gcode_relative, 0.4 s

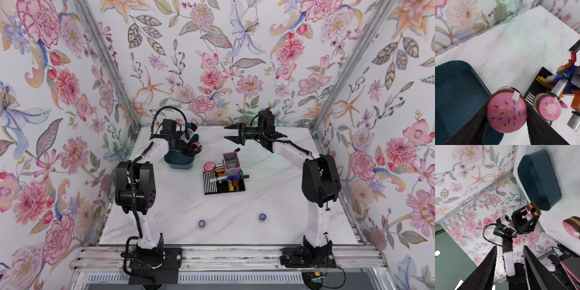R 466 20 251, 21 96 -19, -54 -4 -84, 41. L 457 177 147, 42 -58 -70, -69 -70 17, 58. Camera -124 71 882, 63 -1 -77, 0 -100 1

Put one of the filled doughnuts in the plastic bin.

T1 G91 G1 X0.0 Y0.0 Z0.0 A0.0 B0.0 C0.0 S41.6
T2 G91 G1 X36.2 Y27.8 Z3.4 A2.4 B1.7 C13.9 S56.8
